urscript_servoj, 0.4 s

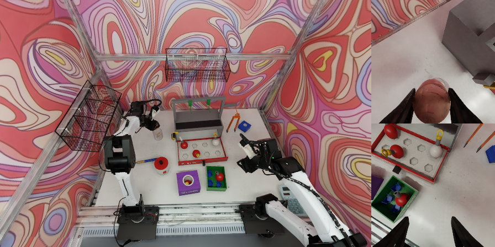R joints 13 47 47 -56 -8 -14, 206 -231 175, 49 27 -83, 49 -87 1, 64. L joints 2 113 90 -35 22 32, 496 260 131, 50 -36 -79, -59 -81 -1, 51. Camera -140 69 891, 64 -1 -77, -2 -100 -1
servoj([0.2327, 0.8198, 0.8177, -0.9803, -0.1444, -0.2404]) # right
rq_move(85) # right
servoj([0.0266, 1.9783, 1.5783, -0.6043, 0.3754, 0.5528]) # left
rq_move(119) # left

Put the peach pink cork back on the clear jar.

rq_move(83) # right
servoj([-0.0095, 2.0505, 1.6998, -0.7952, 0.2874, 0.5679]) # left
rq_move(122) # left
